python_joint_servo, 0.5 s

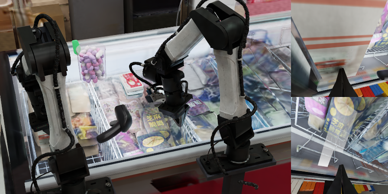R joints 25 103 51 -45 8 -9, 234 -150 407, -6 -18 -98, 56 -82 12, 0. L joints 8 106 56 -43 10 8, 282 241 412, -4 -17 -98, 0 -98 17, 0. Camera -874 312 1351, 78 -25 -58, -30 -95 0
right.servo_j([0.429, 1.797, 0.884, -0.782, 0.142, -0.159])
right.gripper.move(0.000)
left.servo_j([0.135, 1.843, 0.973, -0.757, 0.166, 0.145])
left.gripper.move(0.000)

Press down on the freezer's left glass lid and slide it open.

right.servo_j([0.087, 1.766, 0.725, -0.607, 0.180, -0.519])
left.servo_j([-0.189, 1.902, 0.902, -0.614, 0.184, -0.189])
